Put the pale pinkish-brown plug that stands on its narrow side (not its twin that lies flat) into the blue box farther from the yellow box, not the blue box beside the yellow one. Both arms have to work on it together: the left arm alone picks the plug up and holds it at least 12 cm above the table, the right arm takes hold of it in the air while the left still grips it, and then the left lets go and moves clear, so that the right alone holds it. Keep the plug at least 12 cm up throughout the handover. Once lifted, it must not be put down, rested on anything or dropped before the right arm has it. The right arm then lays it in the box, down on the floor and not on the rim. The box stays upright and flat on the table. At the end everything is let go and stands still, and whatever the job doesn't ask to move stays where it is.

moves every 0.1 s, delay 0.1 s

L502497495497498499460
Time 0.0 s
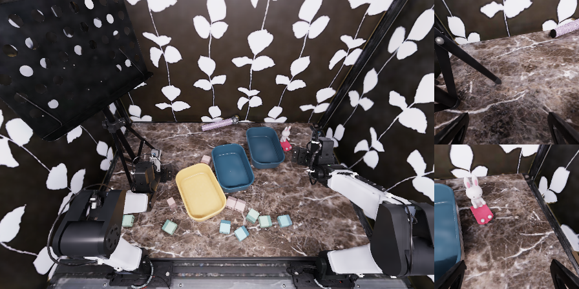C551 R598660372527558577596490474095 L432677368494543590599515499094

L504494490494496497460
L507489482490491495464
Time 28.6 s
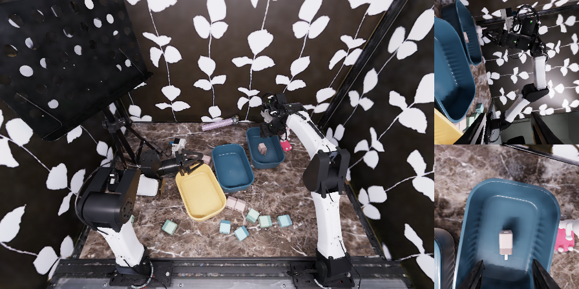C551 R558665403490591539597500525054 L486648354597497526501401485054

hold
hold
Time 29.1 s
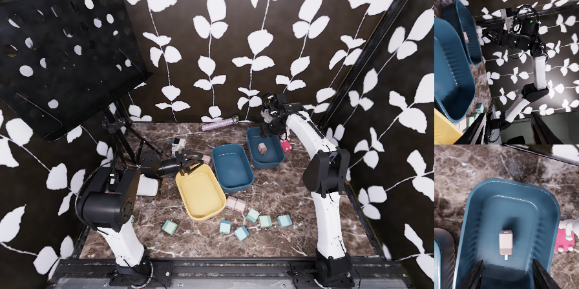C551 R558665403490591539597500525054 L486648354597497526501401485054

done
